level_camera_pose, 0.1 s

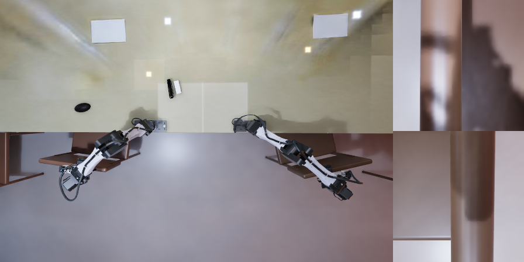R 715 1341 -278, 32 94 8, 23 0 -97, 79. L -686 1345 -244, -48 87 8, 14 -2 99, 76. Camera 1468, -1 100 -3, 100 1 0
R679835181532594508523500403079 L329836189452587508514498599076

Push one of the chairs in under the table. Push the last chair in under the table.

R681842178531595509523502403078 L325840187452587508513499599075
